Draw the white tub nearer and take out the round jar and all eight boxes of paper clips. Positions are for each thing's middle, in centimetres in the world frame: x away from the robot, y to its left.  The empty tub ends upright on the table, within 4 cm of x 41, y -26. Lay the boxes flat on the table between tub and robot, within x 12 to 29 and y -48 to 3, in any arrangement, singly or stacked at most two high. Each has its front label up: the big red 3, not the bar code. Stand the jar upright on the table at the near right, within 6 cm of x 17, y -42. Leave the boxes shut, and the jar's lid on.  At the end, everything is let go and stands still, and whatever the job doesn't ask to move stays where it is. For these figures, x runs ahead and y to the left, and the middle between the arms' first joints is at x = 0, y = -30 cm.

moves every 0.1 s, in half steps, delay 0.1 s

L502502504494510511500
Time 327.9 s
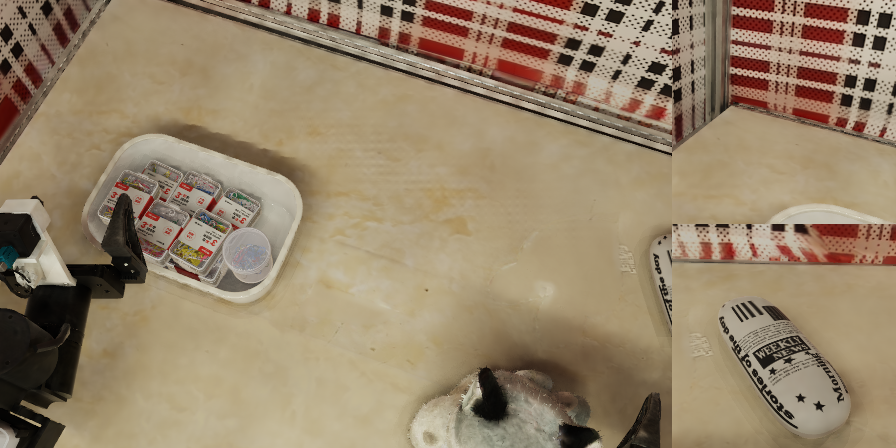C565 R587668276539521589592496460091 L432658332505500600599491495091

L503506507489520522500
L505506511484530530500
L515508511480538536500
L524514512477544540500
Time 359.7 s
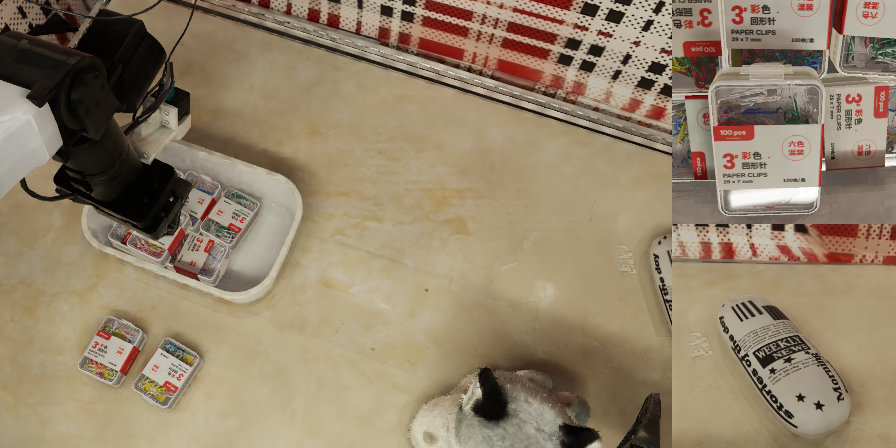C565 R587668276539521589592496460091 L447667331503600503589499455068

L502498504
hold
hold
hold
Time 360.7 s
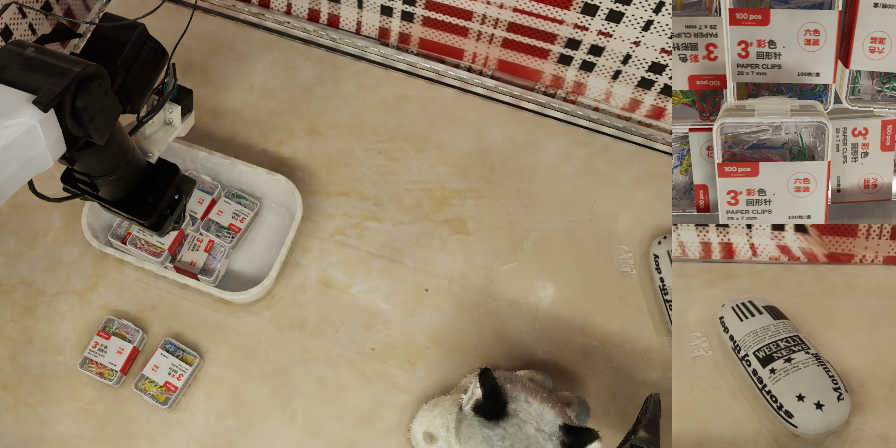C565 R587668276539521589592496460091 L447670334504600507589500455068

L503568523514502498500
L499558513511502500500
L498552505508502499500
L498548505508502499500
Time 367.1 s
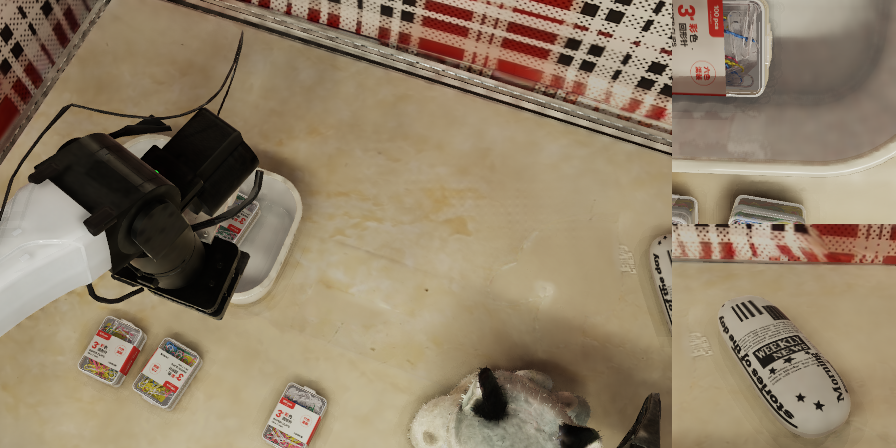C565 R587668276539521589592496460091 L461666312500599511593504464061

L444504558493508509500
L446504552493508509500
L453506543493508509500
L460506536493508509500
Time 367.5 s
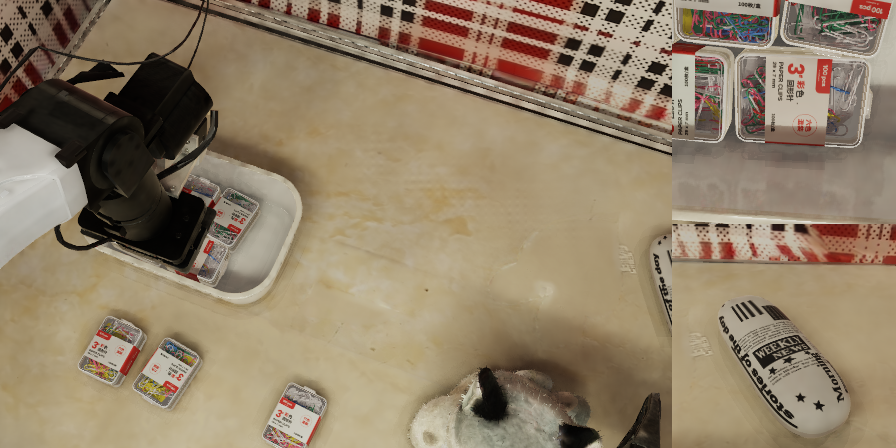C565 R587668276539521589592496460091 L452666325498600510593506465061

L466508527493508509500
L470508521492506507500
L474506517494506507500
L479508513494506507500
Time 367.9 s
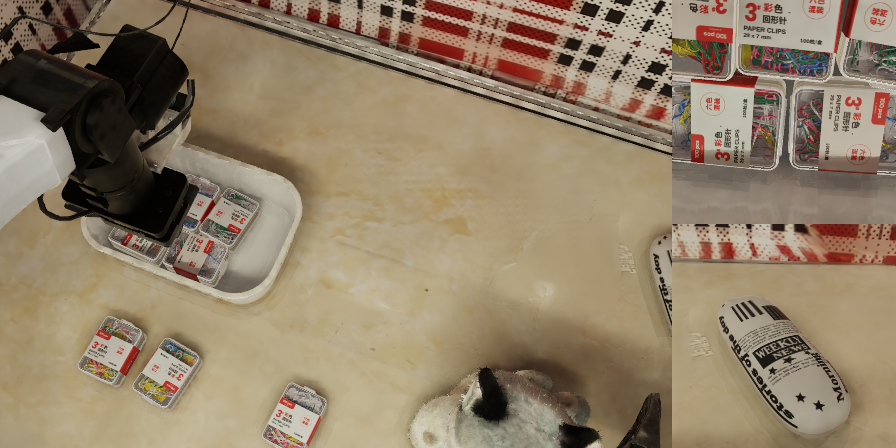C565 R587668276539521589592496460091 L447666330496600509593507464061

L483508511496506506500
L485508511496504506500
L485508511496504506500
L483508511496504506500
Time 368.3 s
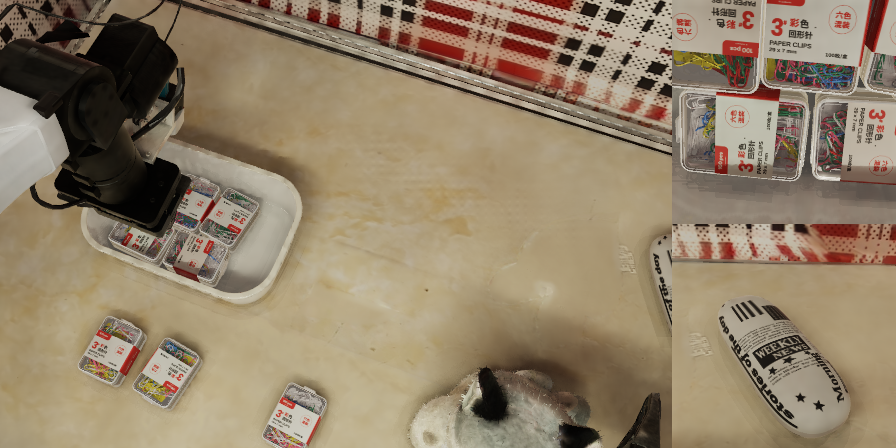C565 R587668276539521589592496460091 L446666332496599509593507464061

L486508508495504504500
L488508503493504505500
L491508499493504505500
L495508498495504504500
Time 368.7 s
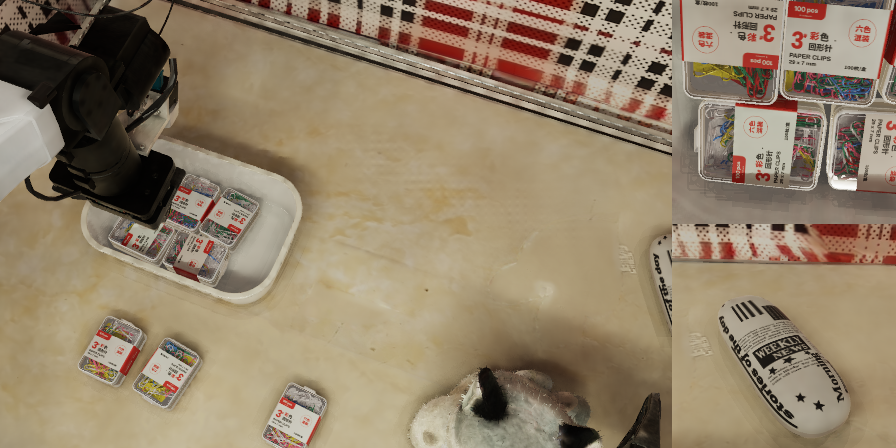C565 R587668276539521589592496460091 L444665334496599509593508464061

L496510495495504504500
L496510495495504504500
L496510495495502504500
L496508495
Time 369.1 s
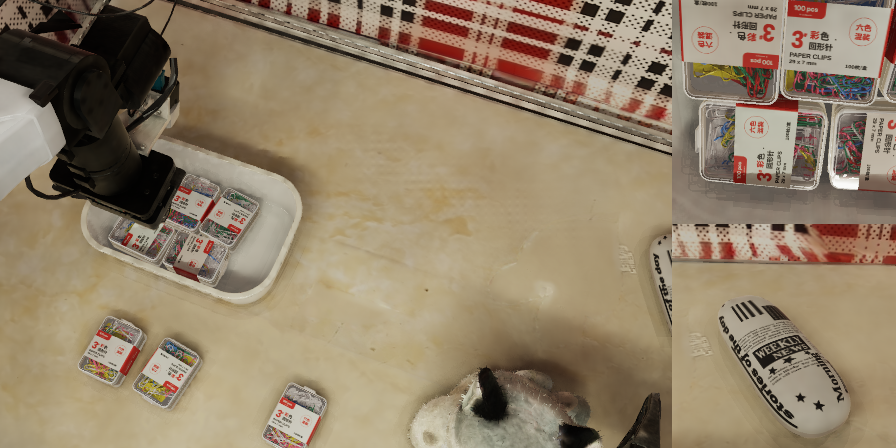C565 R587668276539521589592496460091 L444666334495600508593508463061

L497502497
hold
hold
hold
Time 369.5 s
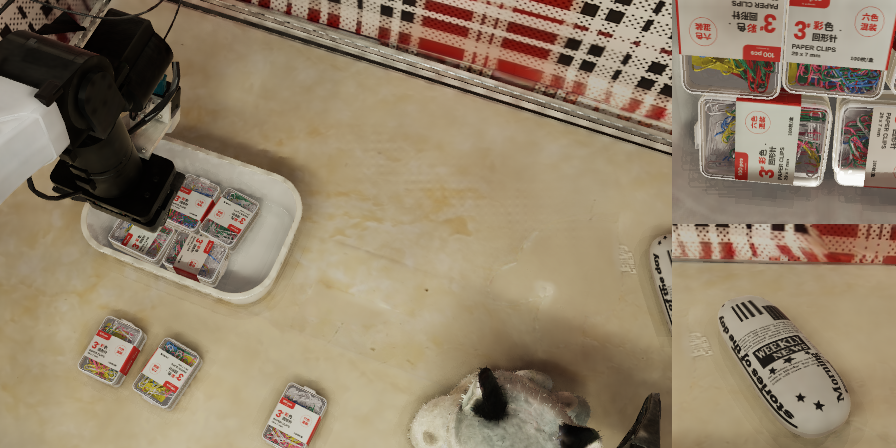C565 R587668276539521589592496460091 L444667333494600507592508462061

hold
L499514518508502503500
L495532535517504506500
L487558542522508512500
L478580541522510517500
L483558537521508513500
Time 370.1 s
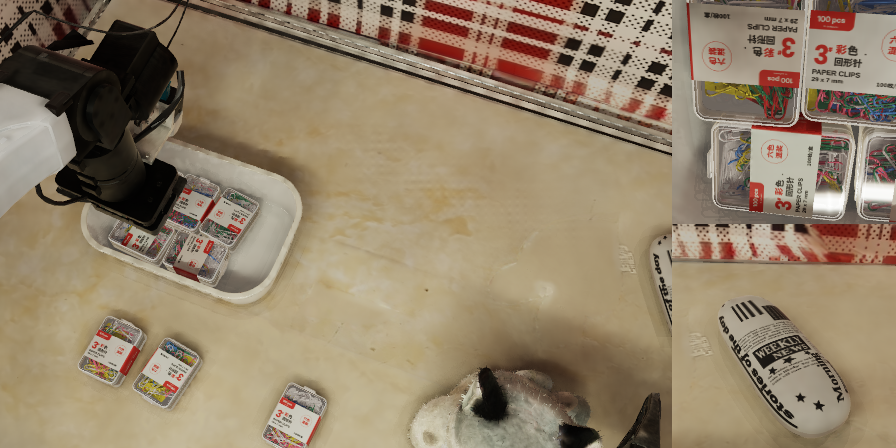C565 R587668276539521589592496460091 L441674336488599512590516460061

L489550531518506508500
L493550520515504505500
L495550509510502503500
L495540504507500501500
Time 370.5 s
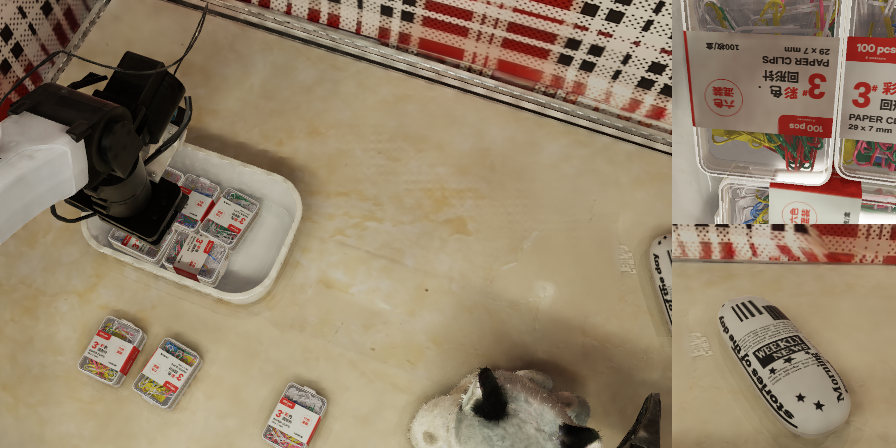C565 R587668276539521589592496460091 L439683337484597516588521458061

L500528506508500499500
L500526504
L502518499501500497513
L506510498500500496513
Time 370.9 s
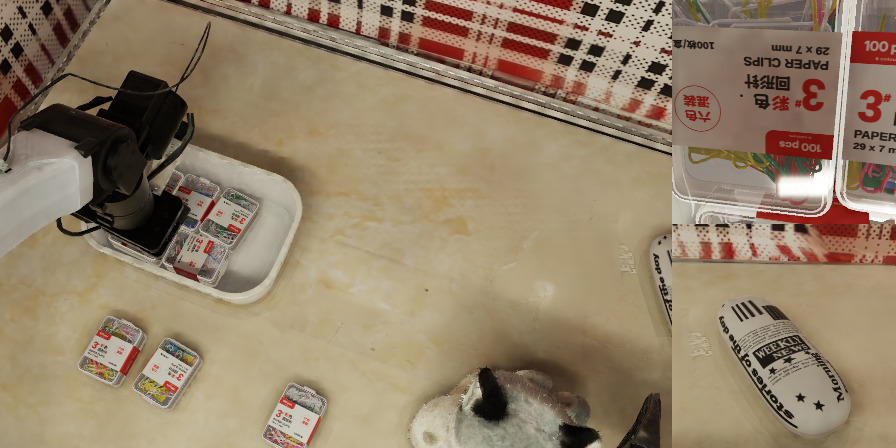C565 R587668276539521589592496460091 L439686337484597518588522459064

L510510494497500493520
L519512492495502489514
L519518494497502488507
L517520500500502489500
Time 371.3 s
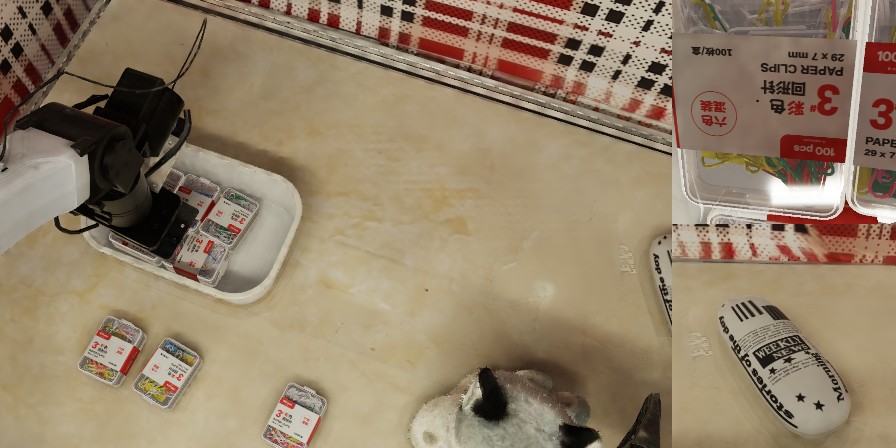C565 R587668276539521589592496460091 L439685338486597519589521459087

L511530500503502492500
L507538501505502496500
L506536500505502496500
L511526495501502491493
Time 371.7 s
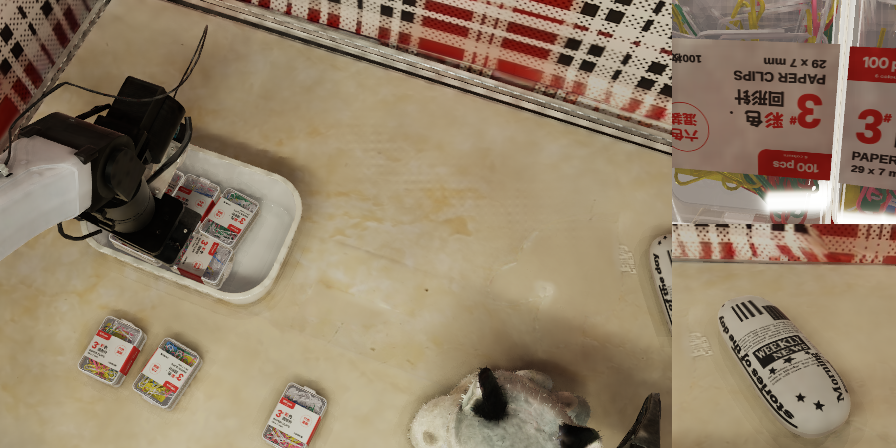C565 R587668276539521589592496460091 L440689338487597521589521459087

L513520488493502488493
L514516481489502485500
L513512484490502487500
L517512484485504478495
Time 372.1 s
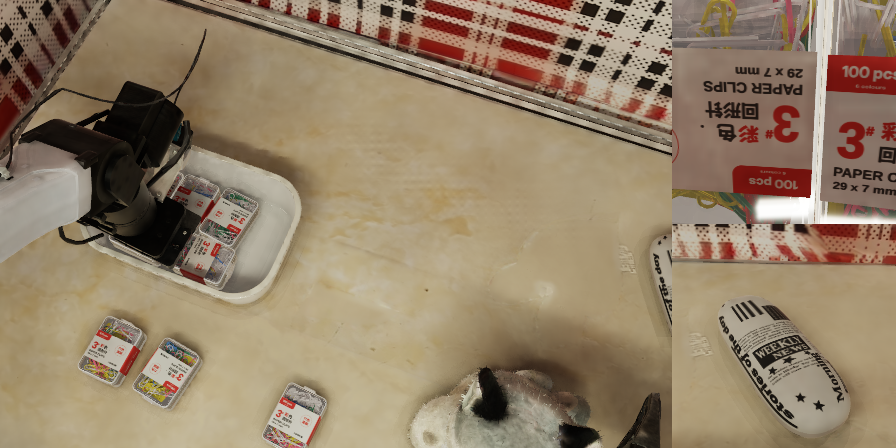C565 R587668276539521589592496460091 L440690337490598519589517458081

L524512484480504472495
L523510488480504472500
L520506492485502478500
L518506491489502485500
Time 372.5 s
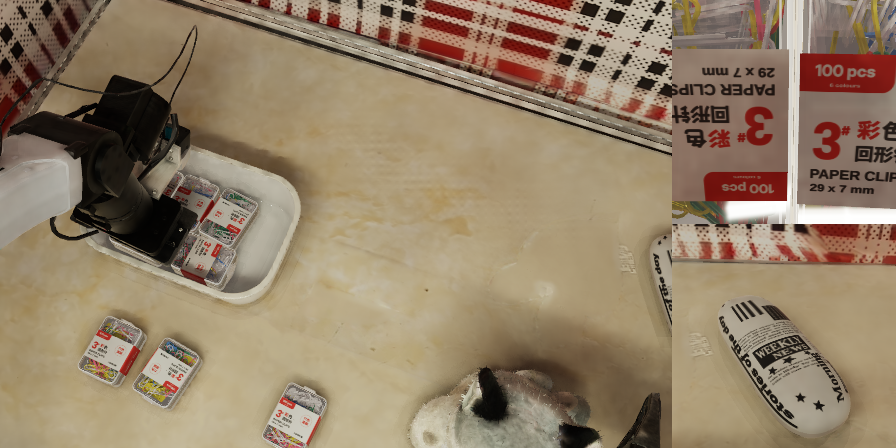C565 R587668276539521589592496460091 L441691336499599513590506457076

L515506489492502490500
L511506491494502491500
L510506494495502493500
L511504495497502493500
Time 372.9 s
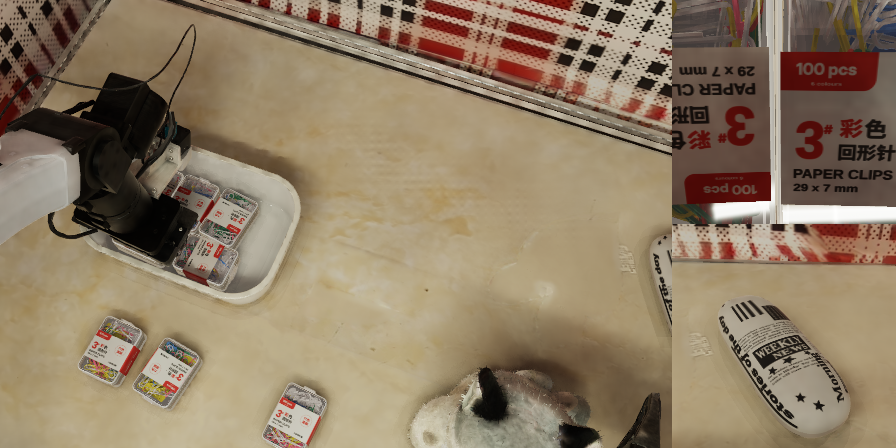C565 R587668276539521589592496460091 L442691336502599510590502456076

L509504496498502494500
L507504497
L504502498
hold
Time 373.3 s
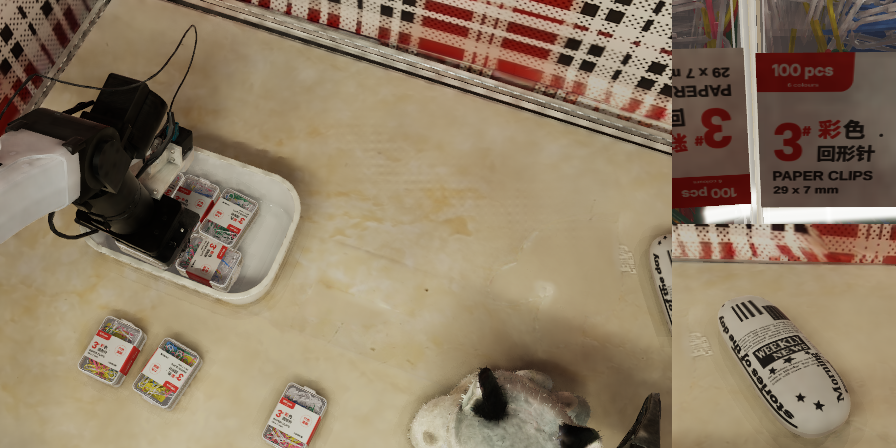C565 R587668276539521589592496460091 L443691335505599509590500456076

hold
hold
hold
L500504500500500500474
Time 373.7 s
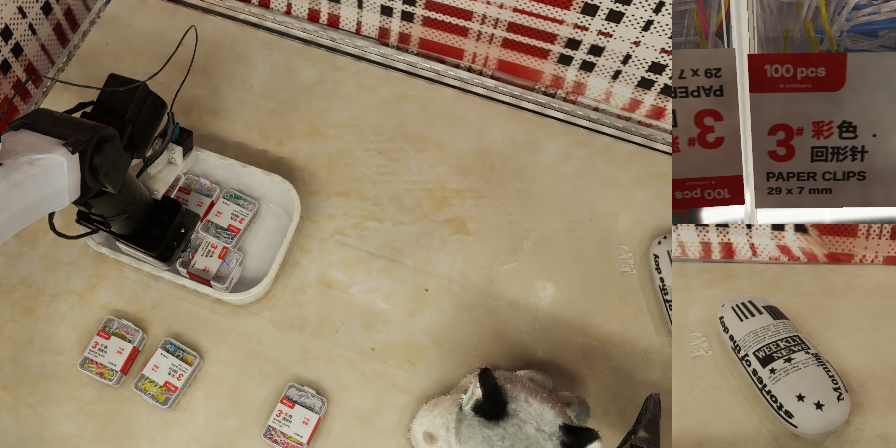C565 R587668276539521589592496460091 L443691335505599509590499456076

L500506500500500500474
L498504494498500501483
L496504491496498502483
L495476489494500502483
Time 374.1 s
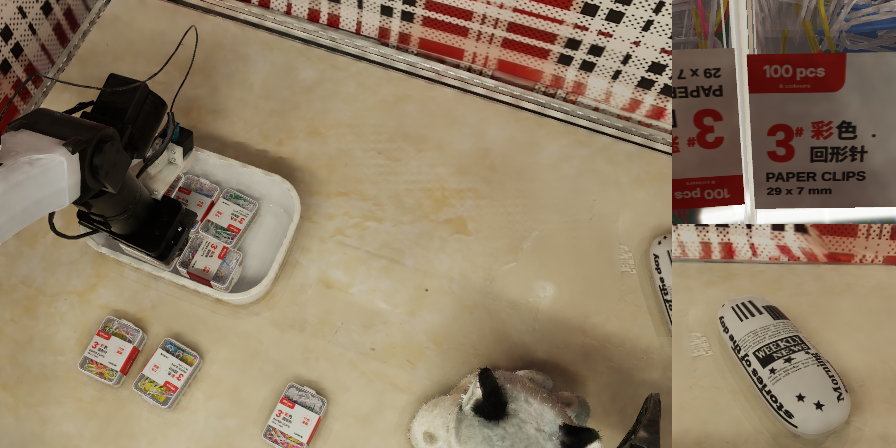C565 R587668276539521589592496460091 L443691335505599509590499456068

L494448485493500503490
L492402480491498504490
L492362480493498505490
L500340478501498502490
L508332471508498499490
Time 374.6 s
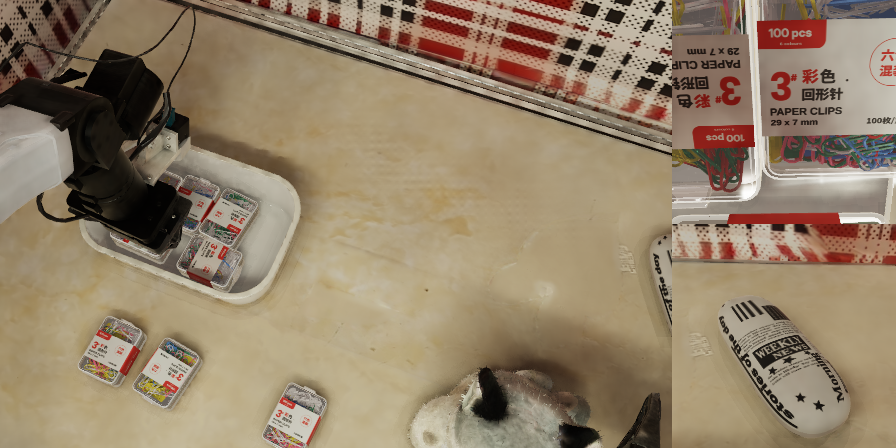C565 R587668276539521589592496460091 L443678335504600505590498456068

L513380441508498499490
L522430416506498500490
L524474400
L523494402501494502490
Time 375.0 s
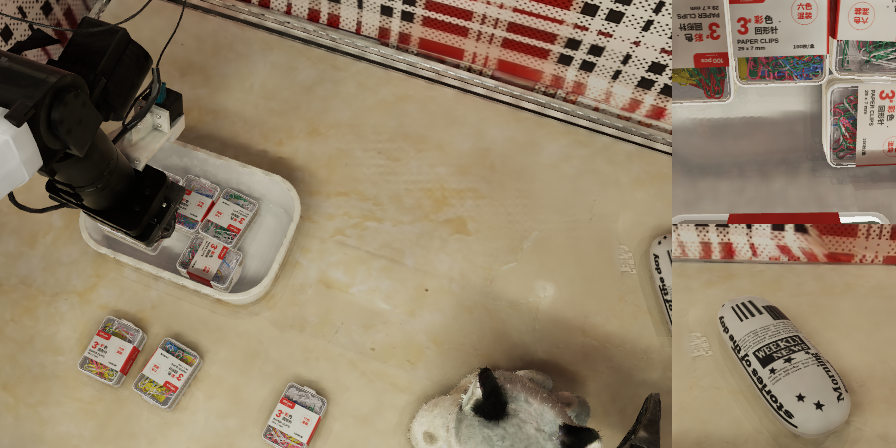C565 R587668276539521589592496460091 L447665327506600508589499454068

L522496416506492500490
L523492424510490498490
L517486448512490497490
L519486451514490497490
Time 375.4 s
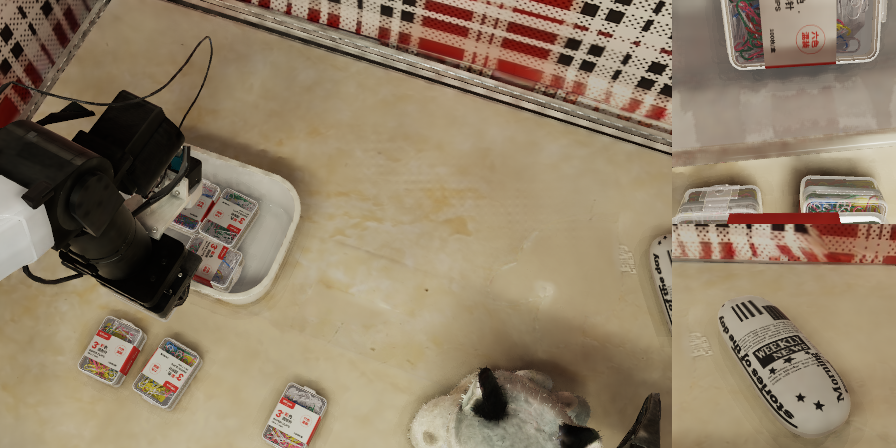C565 R587668276539521589592496460091 L451668311505600503588498452068

L521490446514490497490
L523496430513490499490
L517490448513490499490
L515490453512488497490
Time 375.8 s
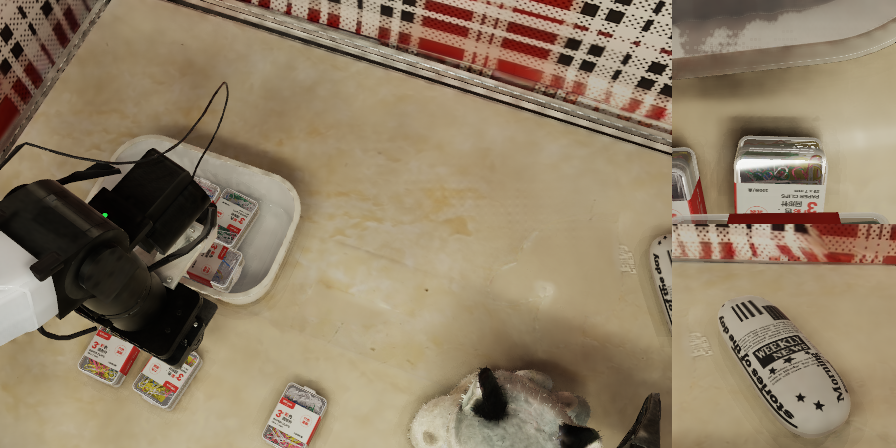C565 R587668276539521589592496460091 L455670299505600504588498452068

L516494448512488497490
L517500435511490500490
L515496446510490498490
L516494450512488497490
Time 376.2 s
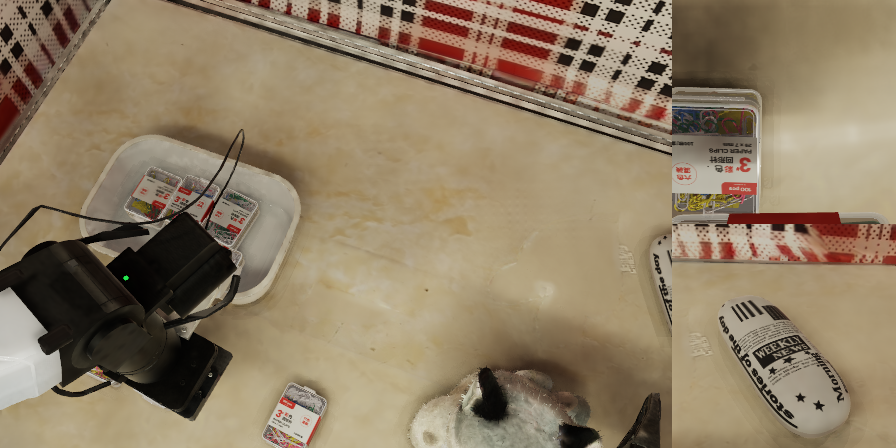C565 R587668276539521589592496460091 L459672288505600504587498451068

L520496449514486497490
L524500436513488495490
L519498451513488495490
L518508460512486493490
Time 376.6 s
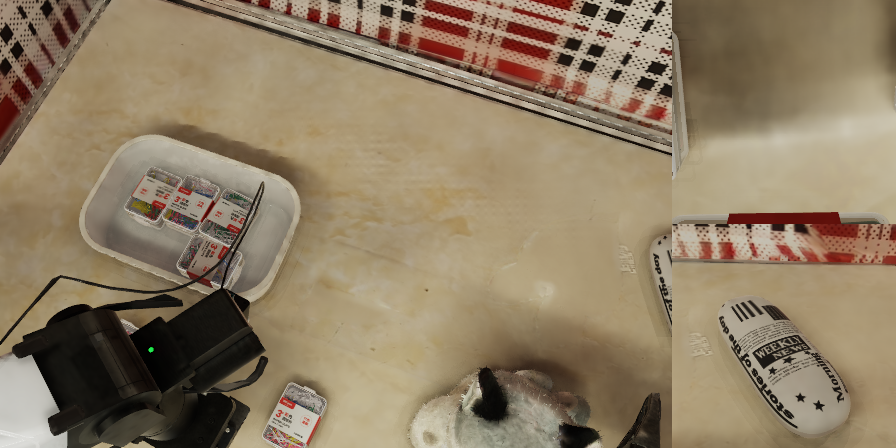C565 R587668276539521589592496460091 L463674276505600505587498451068

L522522463512486493490
L525534455511486491490
L524522469511488491490
L520534485511486491490
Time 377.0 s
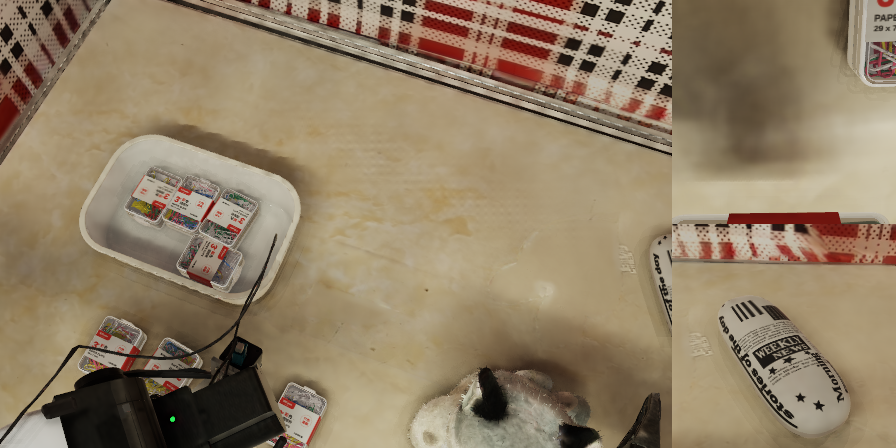C565 R587668276539521589592496460091 L466679267505600505587498451068

L514550498512486493490
L507554501511490495490
L502550504510492498490
L502540510510492498490
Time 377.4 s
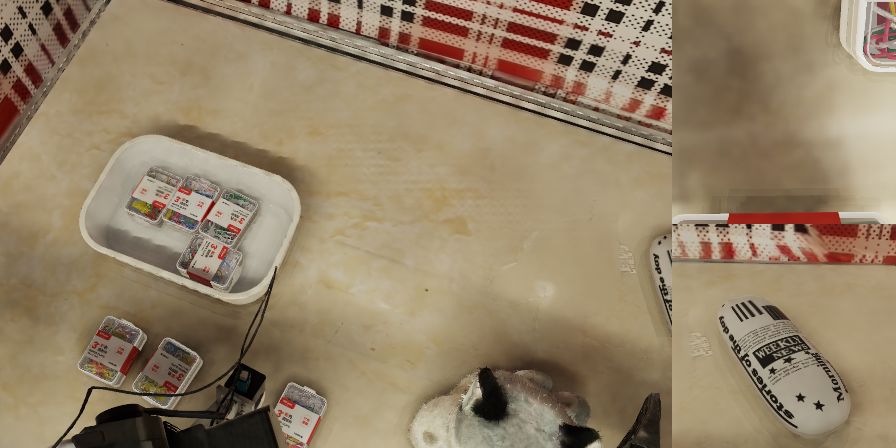C565 R587668276539521589592496460091 L466689263505600506589498454068

L500526511510494498490
L496514510509494501490
L490504508508496503518
L483502507507496506518
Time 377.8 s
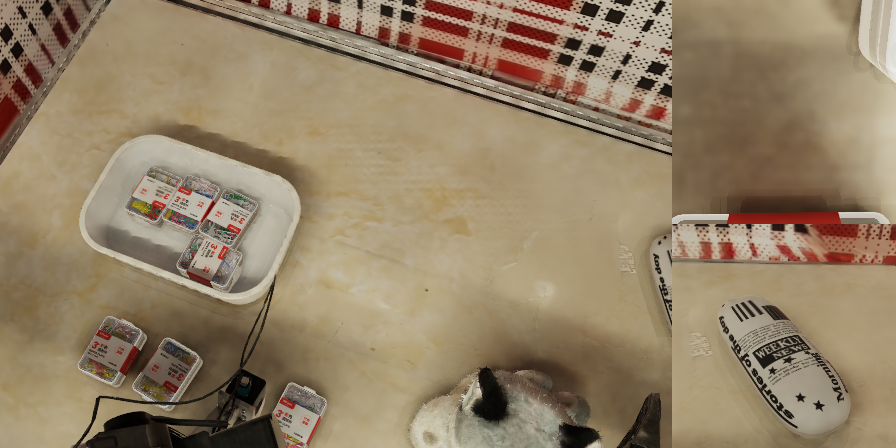C565 R587668276539521589592496460091 L466692263505600506589498455071

L478476505506496509514
L470446501503496514500
L478402509504496509500
L491364521507496501500
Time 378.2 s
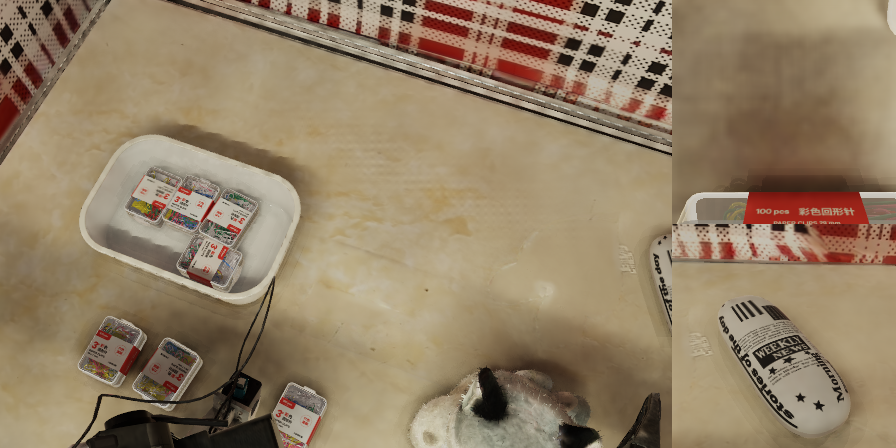C565 R587668276539521589592496460091 L464690262501600505589501455084

L494364554508496499500
L484384582505496502500
L471430594501496508500
L471466587500502511500
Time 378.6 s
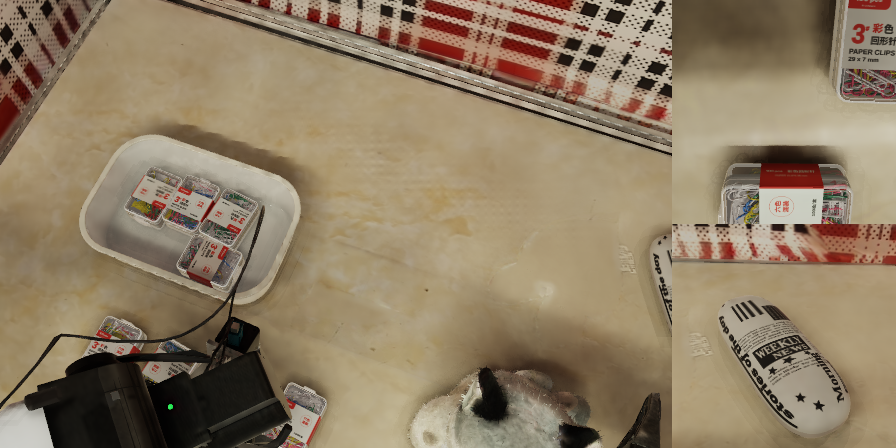C565 R587668276539521589592496460091 L467668275507599509592497460084

L476488579497506510500
L486490555499508507500
L493486561499508503500
L492484570501506502500
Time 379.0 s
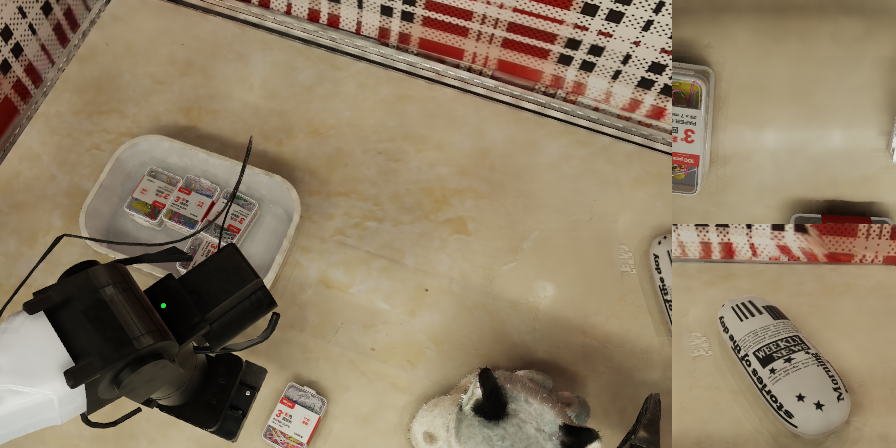C565 R587668276539521589592496460091 L465669286503600506592500460084

L491486584499504503500
L489488563
L489488558500504504500
L487486564500504504500
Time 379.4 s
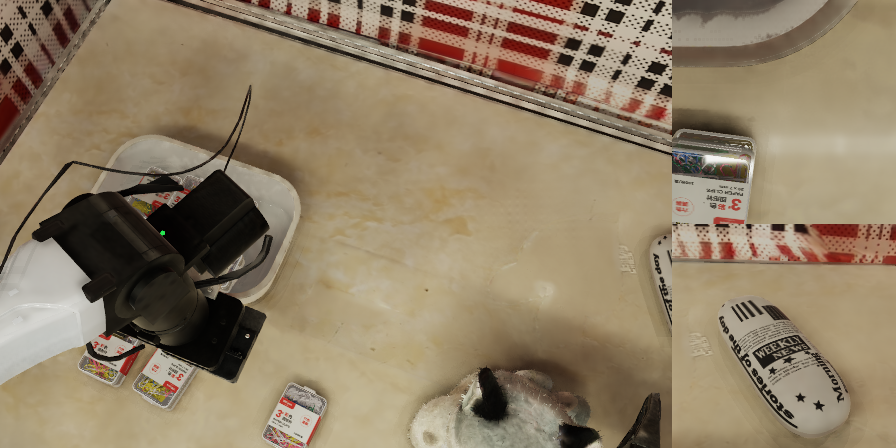C565 R587668276539521589592496460091 L464669298502600504592500461085

L490484582
L486488562500502504500
L488488555
L488488550498504505500
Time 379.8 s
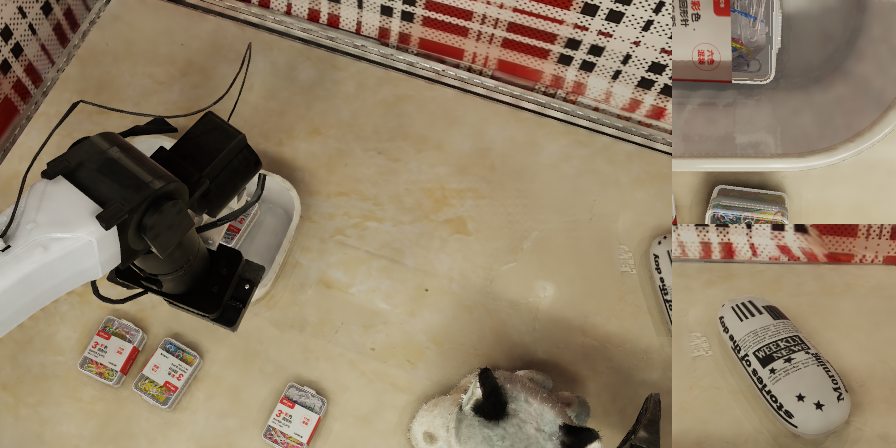C565 R587668276539521589592496460091 L463668309502600503592499462085

L490486556
L487490553
L486490534498500505500
L489488526
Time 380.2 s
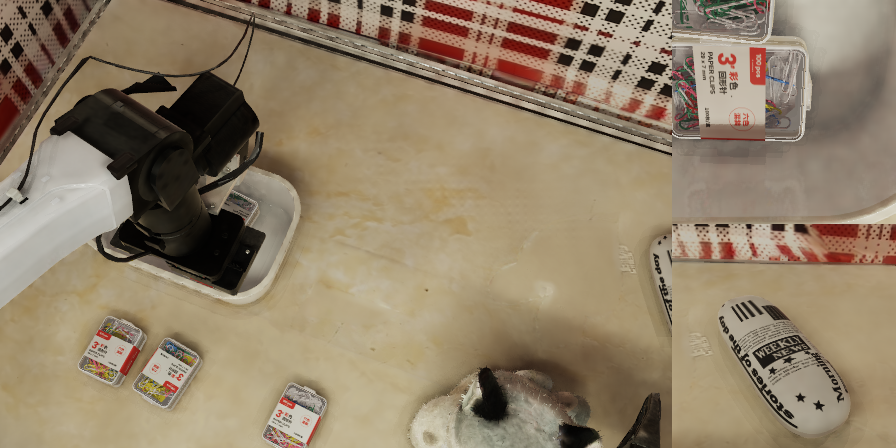C565 R587668276539521589592496460091 L463668319501600502592500461085

L492488523
L491490521501500502500
L492490518
L492490518
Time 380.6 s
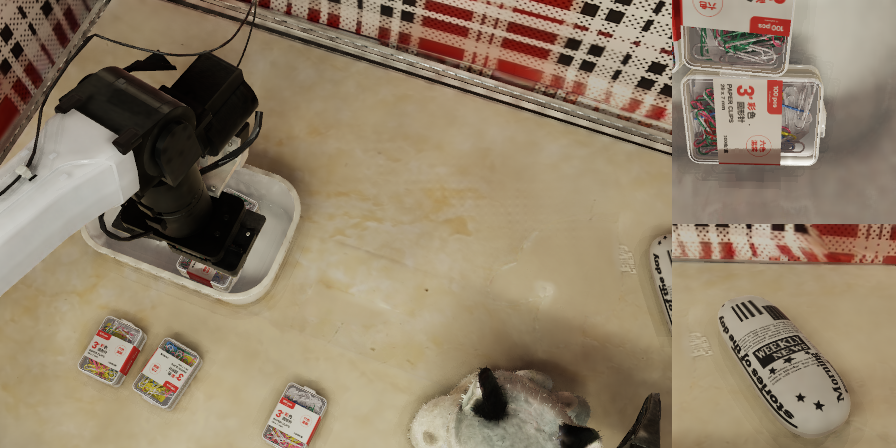C565 R587668276539521589592496460091 L463668322501600502592500461085

L495490519
L495490519
L493490514
L493490509
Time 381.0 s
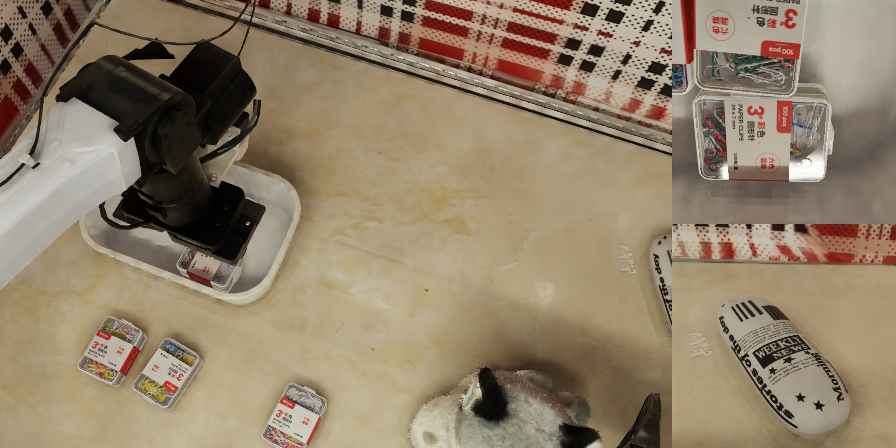C565 R587668276539521589592496460091 L463668325501600502592500460085

L493490503
L494492500
L494492500
L494492502
L494492502
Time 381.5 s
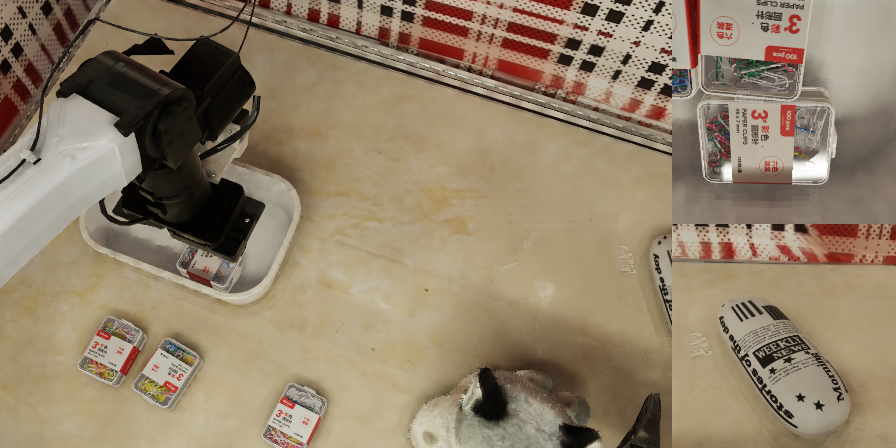C565 R587668276539521589592496460091 L463668325501600502592500460085

L496494502
L496498502
hold
hold
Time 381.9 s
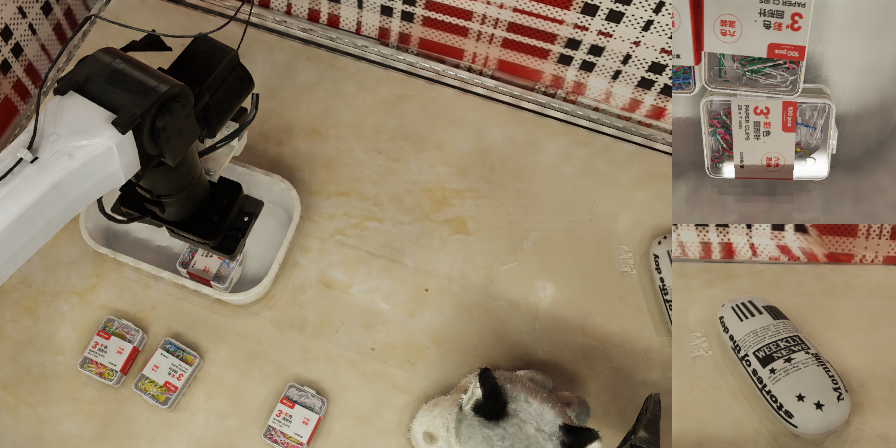C565 R587668276539521589592496460091 L462667325501600501592500460085

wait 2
L504522516510500498500
L508544531516502498500
L507572534519504499500
L505582533521506498500
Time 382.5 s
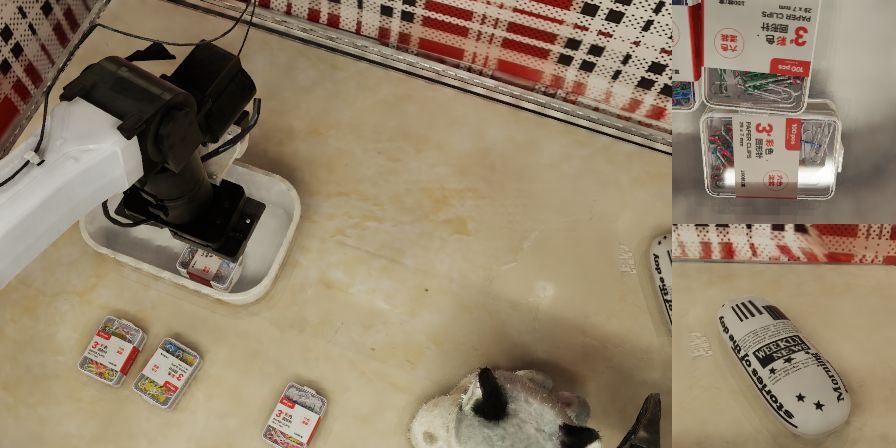C565 R587668276539521589592496460091 L462673327501600504592501460085

L504572531521504498500
L504568526518504497505
L505562522517502495505
L503564512513502495500
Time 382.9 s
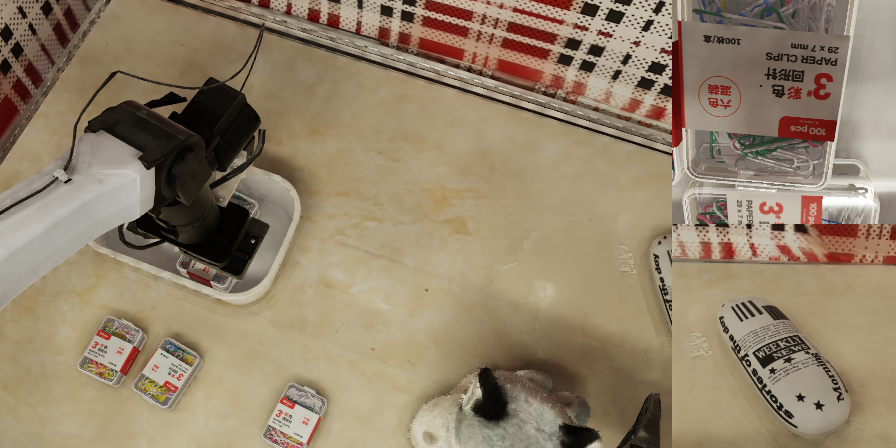C565 R587668276539521589592496460091 L462685328500600509591504458089

L499562503511502495500
L500540504509502496500
L500522504506500498500
L501510502504500498461
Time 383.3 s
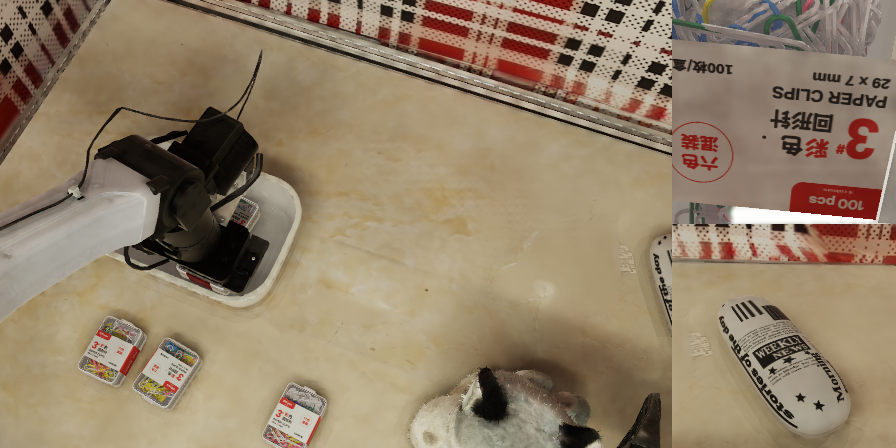C565 R587668276539521589592496460091 L461692328501599511591504458089

L499508498502500499461
L498508494501500502480
L494508490499502503483
L491482482495500504483
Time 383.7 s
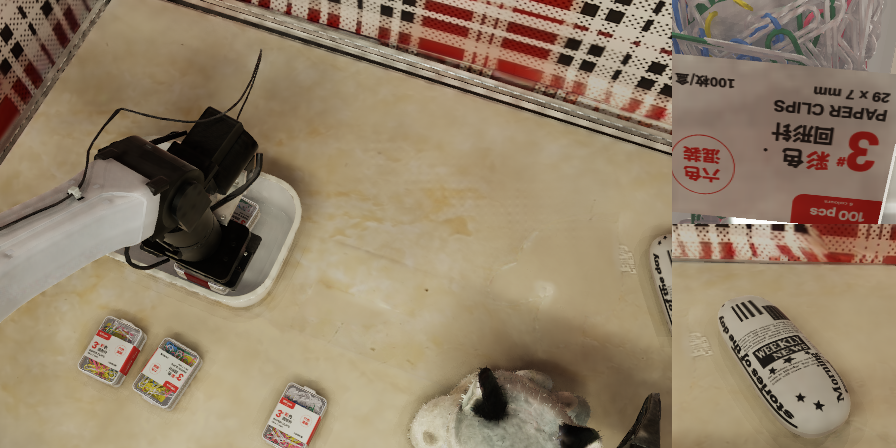C565 R587668276539521589592496460091 L461692328501599512591504458068

L486456477491502506483
L486412476491500506490
L487372479495500504490
L499344487502500499490
L505330487507500497490
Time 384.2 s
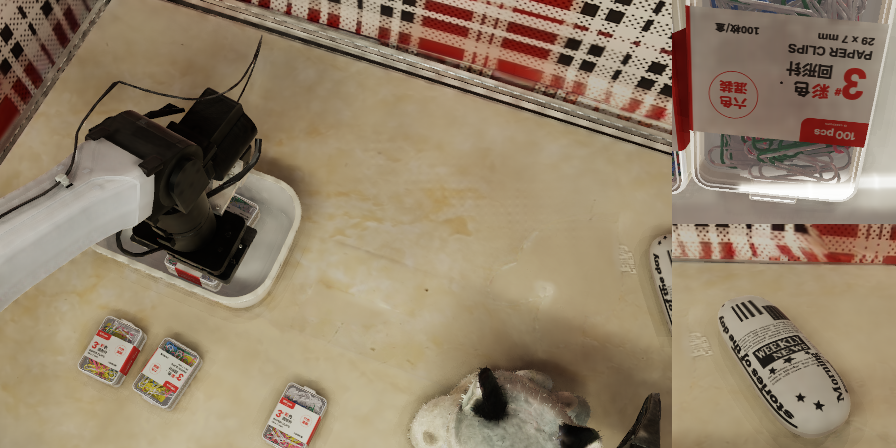C565 R587668276539521589592496460091 L460682327498600507591505458068

L519376458509500494490
L526430427505500496490
L531472407501500497490
L534494408
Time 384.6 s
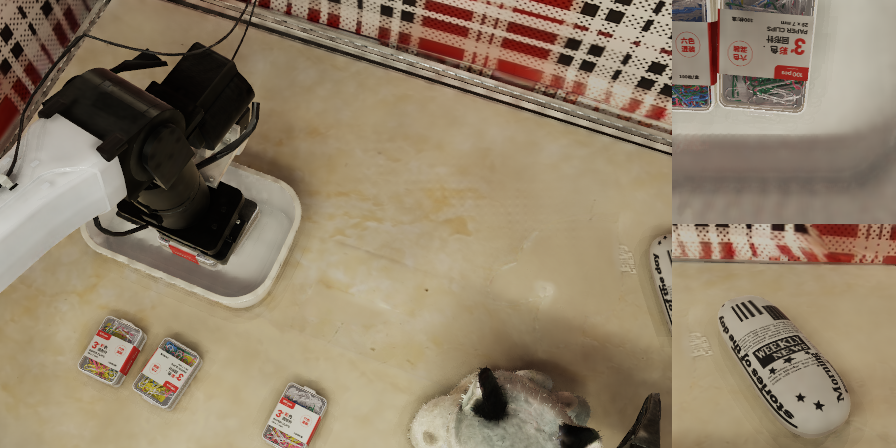C565 R587668276539521589592496460091 L465664321501599512590504456068

L531502416502494495490
L531500418506492493490
L526492446510492492490
L528490447510492492490
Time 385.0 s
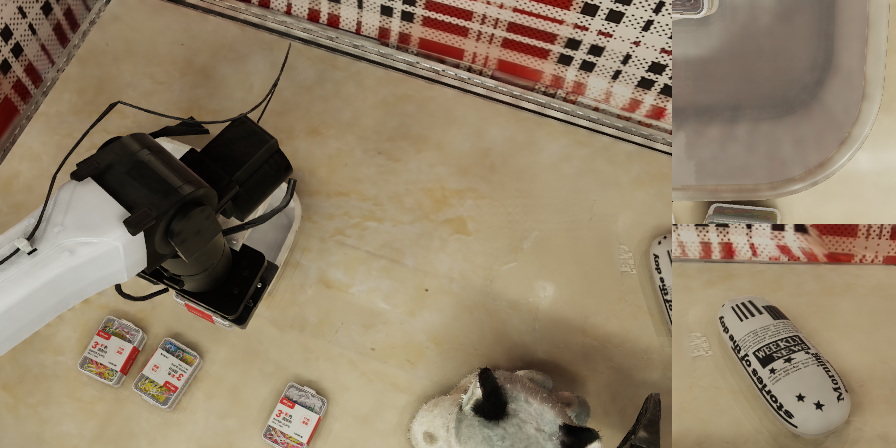C565 R587668276539521589592496460091 L469667308500600509589504455068

L531496444510490492490
L531502427508492493490
L527498439505494491490
L527496444507492491490
